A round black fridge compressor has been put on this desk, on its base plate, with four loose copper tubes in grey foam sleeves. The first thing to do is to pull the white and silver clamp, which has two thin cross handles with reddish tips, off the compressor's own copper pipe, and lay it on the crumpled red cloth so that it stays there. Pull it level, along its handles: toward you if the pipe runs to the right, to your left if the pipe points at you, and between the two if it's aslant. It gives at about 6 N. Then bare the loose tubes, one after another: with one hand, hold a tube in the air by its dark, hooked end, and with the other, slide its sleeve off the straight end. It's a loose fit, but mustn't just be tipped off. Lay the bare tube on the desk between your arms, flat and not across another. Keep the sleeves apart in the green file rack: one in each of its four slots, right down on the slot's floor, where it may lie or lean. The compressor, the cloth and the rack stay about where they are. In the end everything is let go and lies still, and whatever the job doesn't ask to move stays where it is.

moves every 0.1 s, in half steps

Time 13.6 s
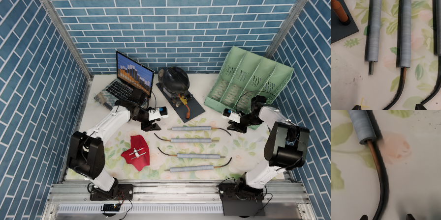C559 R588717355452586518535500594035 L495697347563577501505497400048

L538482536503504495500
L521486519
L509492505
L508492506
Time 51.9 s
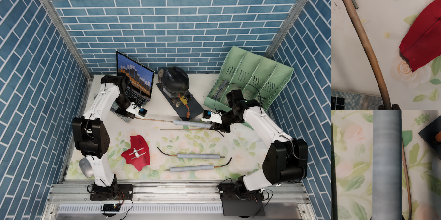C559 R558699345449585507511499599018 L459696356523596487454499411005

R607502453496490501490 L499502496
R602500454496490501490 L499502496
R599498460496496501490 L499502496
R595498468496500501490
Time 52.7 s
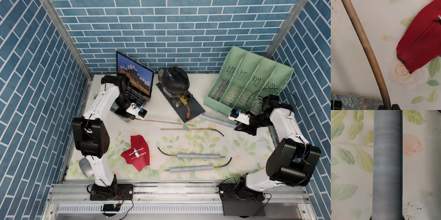C559 R590699345453586520538500592018 L460697355523596484453497412005

R488476536500608503490 L571568504512488498496
R483476532498612504490 L598580499516486497496
R487482534499616506490 L611584496519486495496
R494488536499618506490 L614584499522486492496
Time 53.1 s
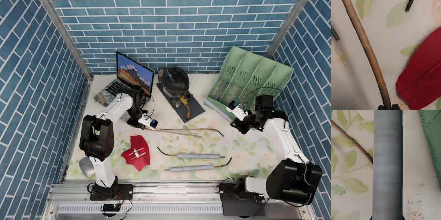C559 R586696348466586537573499568018 L471711348520596481451493413005

R495494535501618504490 L586588509519488492496
R498496535503620503490 L559590518519490492496
R500498531504620502490 L531578521512488493496
R503498529506620501490 L513574515505488496496
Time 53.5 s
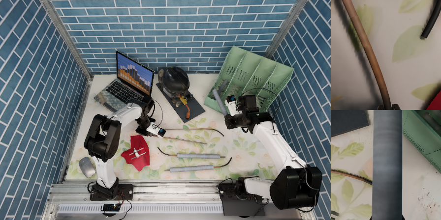C559 R580696352491587548598500518018 L480726343521596483451495413005

R506500526507618499490 L510546515503490497496
R506498529506616498490 L510524518506492498496
R504490533507608496490 L504514517508492501520
R501486530509600495490 L503514516507492502520
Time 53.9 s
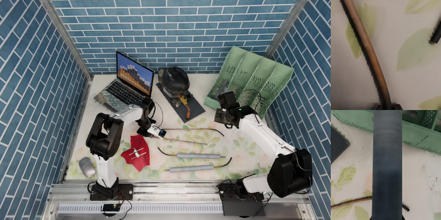C559 R575697357514588546595500470018 L481729344523596483451496413016

R499490524506576495490 L498490510503490503515
R498492520503554495490 L491464505499488506500
R509494508502534493490 L507440486501486504500
R516494500502520493490 L528420474507484502500
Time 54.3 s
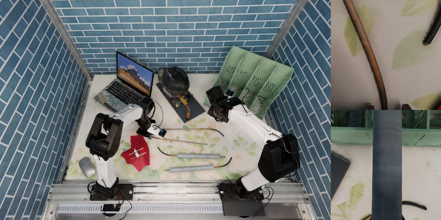C559 R571697361525587542585501448018 L480726342522596481454493411024

R519494492502512493490 L555426444510484500506
R518494493501506492490 L575446418510486500506
R516494494501504492490 L570476400503488500506
R516494494501504492490 L563490406503486500500
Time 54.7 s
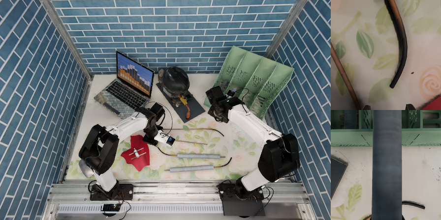C559 R572696361527587541584500445018 L491718327521596483454494412031

R512494495501502494490 L550490435507488499500
R507494496 L542486457510492497500
R504496499 L528486487510492497500
R502496499 L517490504509492495500
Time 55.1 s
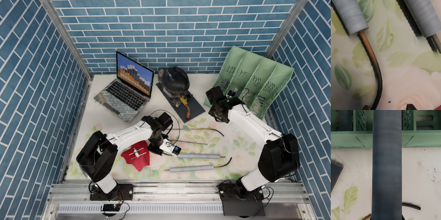C559 R573696360529587541583498444018 L496718317520596482454493412032

R502496499 L509492514509492495500
L507492515510492497500
L506492513510494497500
L506492513510494497500
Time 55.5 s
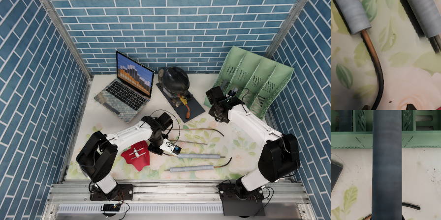C559 R574696360529586541583498444018 L496718318521597484455495411032

L506492511507496496500
L506494508505498496500
L505498503
hold
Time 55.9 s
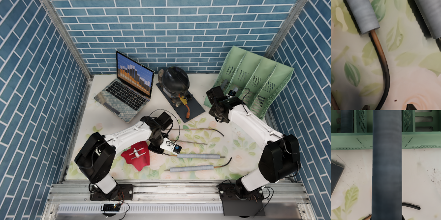C559 R574695360529586542583499444018 L497717319522597487457498410032

hold
hold
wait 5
R509506521497496503490 L504508499500500500500
R520508543493492504490 L510514502502498499500
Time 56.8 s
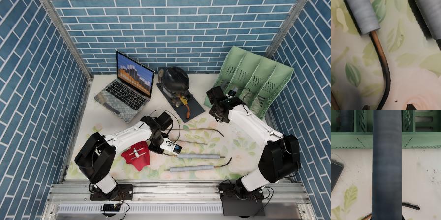C559 R575696361529587541584498445018 L498717319523597487456498410032

R539512572489492506490 L513524500
R548514598488494507490 L514532501
R551518606488494510490 L513538500
R550520604486494511490 L513542500
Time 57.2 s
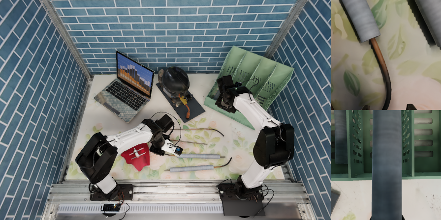C559 R585697375527589537583498444018 L499720318524596488456500410032

R547528594483494511490 L510544500
R543536586483494511490 L508542501
R532554570482494512490 L507538502
R523566556482496515490 L505534503
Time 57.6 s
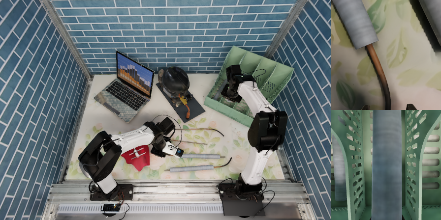C559 R593700388523592533583499444018 L500724318524596488457500410032

R510578534482496515490 L503534503
R498584520483498514490 L503534503
R494582505483498514490 L500534500
R494578505485498510490 L499534498497500505500
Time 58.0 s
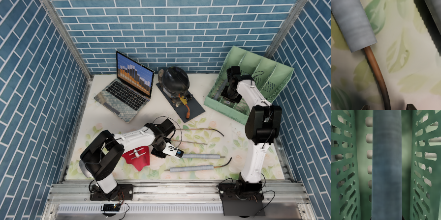C559 R594711391518595524583498445018 L500727317524596488457500410032

R497558505489500509490 L499528498497500505500
R498538507494500505490 L498522501
R496524508 L498516501
R498518510 L498514501
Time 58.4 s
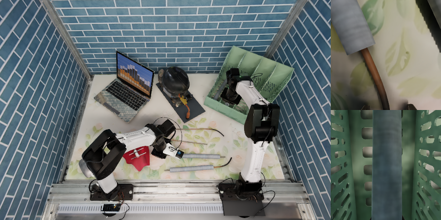C559 R595715391517596521583498445018 L500729317523596488457499410032

R496520508 L498514501
R496518508 L498514501
R496518508 L498512501
R498512507 L498506501
R500508503
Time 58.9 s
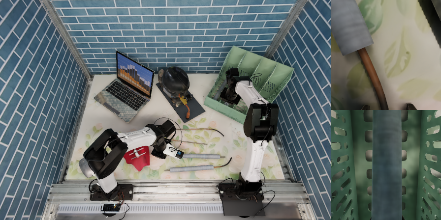C559 R594716392516596522583498445018 L500730317522597487457498410032

R499506498
R499506496
R501506494
R499504493
R499504493
R501504494
R499504493
R498504494
R499504496
R501504494
R499504496
R499504496
R500504497
R500504497
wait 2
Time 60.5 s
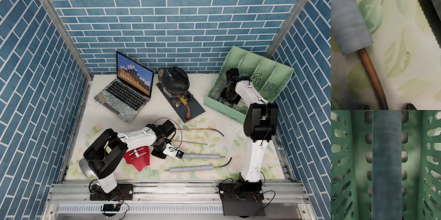C559 R594716393516596522583499445018 L500730317522597487457498410032

R500504497498500501514 L501502502500498500468
R499502498498500501513 L501502502500498500468
R499502498498500501511 L499502498498498501487
R503494503 L497502497
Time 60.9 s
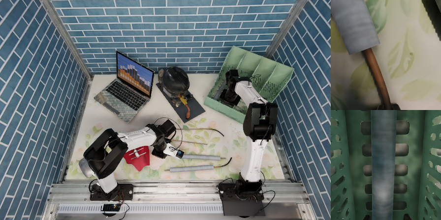C559 R594719391514598518583498445030 L501730318523597488457499410005

R504486507506500498500 L497502497
R503484510507500496500 L497502497
R509460521521502488500 L488484492495500504496
R514436530536504478500 L480468485494502508496
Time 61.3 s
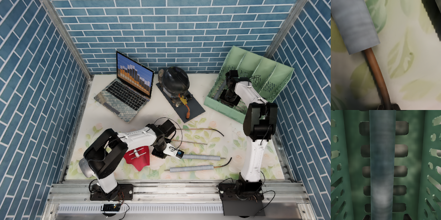C559 R594720391515597518583497445030 L500730317522597487457498410005

R510396528550500469500 L470442489494504508496
R504356533563498463500 L465422495495506504496
R481342511564476468506 L447414515500508500496
R462346492558456473506 L438414541503510495496
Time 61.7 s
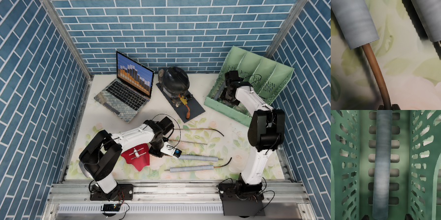C559 R593706389526588540586497450034 L495722317518597483457492410005

R443384459537432482513 L425424560505510493496
R427412443522416492510 L417436563504512492496
R414438436512406495508 L413442561504514492496
R401452431507402499500 L414442559504516492496
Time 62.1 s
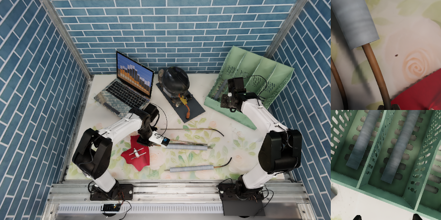C559 R585696377512584553599496485046 L481716328519597484459493409005

R393460430506400501500 L416442559504516492496
R390464430504400502500 L416446559504516492496
R392468426503400503500 L414454556501514494496
R394472419503400503500 L413460554499512496496
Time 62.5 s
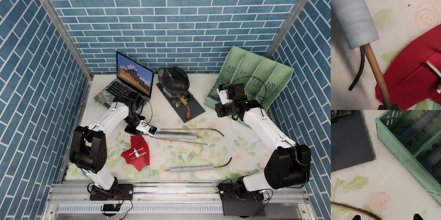C559 R571692366487585552595496531047 L467709340521597486458496409005

R394476416500400503500 L423462548499510496496
R396476415500400503500 L430464545501510494496
R394476419501400504500 L447468533502508496496
R394476422501400504500 L458472527502504496496
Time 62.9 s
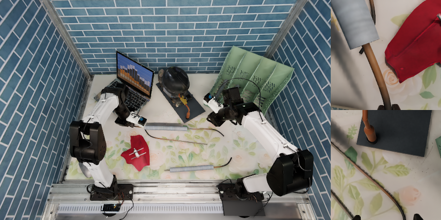C559 R558692354466587536570498571047 L456706349522597487458497409005

R391476432502400506500 L476478512
R387476443504402507500 L488482502500506497496
R388494465501408507500 L496486495500506497496
R393510477498414507500 L496486495
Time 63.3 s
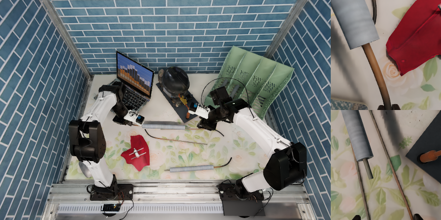C559 R542692348453587516530499595047 L454705351522597486458497409005

R413512492498434507500 L497486497
R429506499498452507500 L497486497
R453492497499470508500 L497488500
R469482497500482510500 L498490501
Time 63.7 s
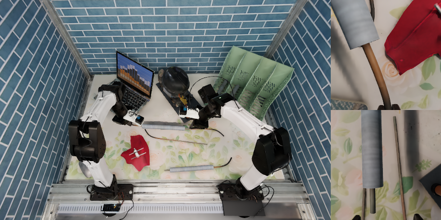C559 R533696349452587504509500600047 L454704350522596486456497410005

R480482491499490508500 L500492500
R482482491499492508500 L502494499
R482482494499494508500 L503494500
R482482494499496508500 L503494500
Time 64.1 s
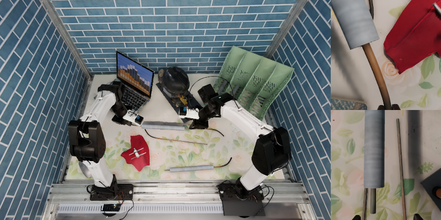C559 R532696348450587502506501600047 L454704350522596486456497410005

R485484497501496507500 L503494500
R489488496 L503496500
R494494499 L501496502
L501496502
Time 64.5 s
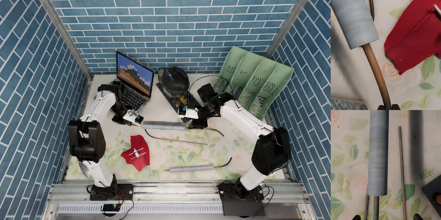C559 R531694348448585501504501600047 L454704350523596486456497410005

hold
hold
hold
hold
hold
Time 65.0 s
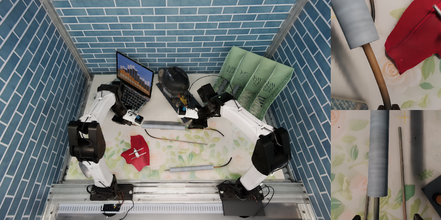C559 R531694348448585501504501600047 L454703350523596486456498410005

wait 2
R485514507503506500500
R470530514507510502500
R457560504506512501500
R456586494502514496500
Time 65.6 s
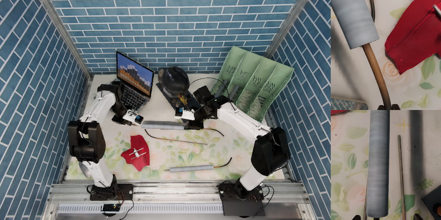C559 R525698347446584503504499600047 L454703350523596486456498410005

R460580492496514493500
R460560499496512493500
R465538508499510496495
R469524510501506494495
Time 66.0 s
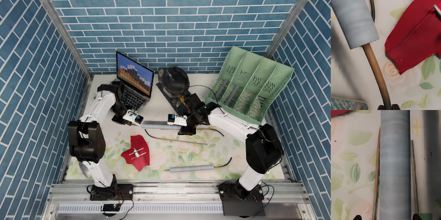C559 R518706344448586501505502600044 L454703350523596486456498410005

R481516511502506496460
R490510513503506497460
R500508513502506499477
R502510509500506497482
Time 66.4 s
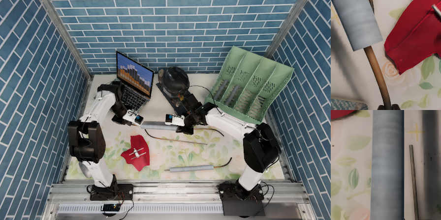C559 R516706345449586502506501600018 L454703350523596486456498410005

R502510509500506497483
R502508509500506497483
R528508503500500497490
R556508495502496499490
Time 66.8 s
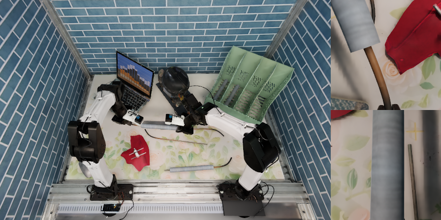C559 R517707345449586503507501600018 L454703350523596486456498410005

R588508487502494499490
R616504480500494497490
R625500475499494496490
R620498473499492496490 L501500494
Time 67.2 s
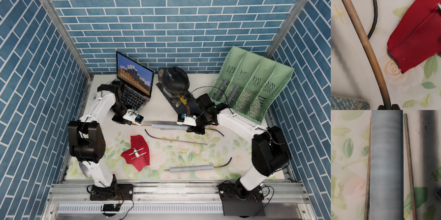C559 R532707345449586504507500600018 L454703351523597487457499410005

R617498468497492497490 L501500494
R615498467499490498490 L501500494
R614498462497490500490 L499500493
R612498462497490500490 L501500494
